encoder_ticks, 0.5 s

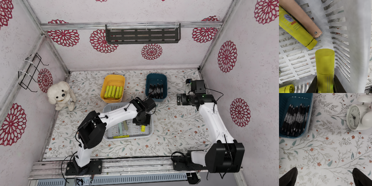R joints 0 75 64 -44 -1 -1, 339 -306 194, 56 0 -83, 1 -100 1, 91. L joints -55 116 93 -56 4 -44, 235 -46 75, 3 -16 -99, -19 -97 15, 24. Camera -113 1 951, 55 -3 -83, -4 -100 1
2045,2907,2777,1546,2032,2035,91,1422,3369,3104,1411,2091,1543,24

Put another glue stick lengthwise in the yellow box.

2045,2907,2777,1546,2032,2035,92,1616,3365,3271,1248,2037,1752,12
